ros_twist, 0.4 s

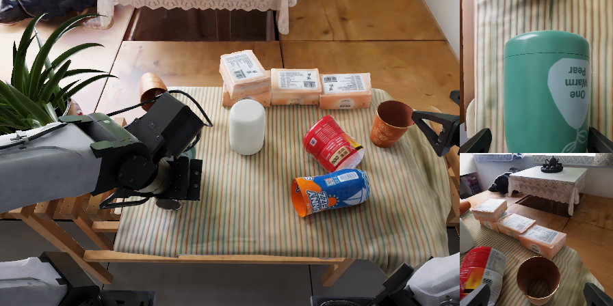R 311 -343 163, 83 50 -26, 52 -86 -1, 92. L 217 125 59, 44 3 -90, -1 -100 -3, 91. Camera -82 -7 562, 59 3 -81, 3 -100 -2

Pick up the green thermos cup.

right_twist: {linear: {x: 0.000, y: 0.000, z: 0.000}, angular: {x: 0.00, y: 0.00, z: 0.00}}
right_gripper: {position: 0.091}
left_twist: {linear: {x: 0.018, y: 0.000, z: -0.036}, angular: {x: -0.01, y: 0.01, z: 0.01}}
left_gripper: {position: 0.092}
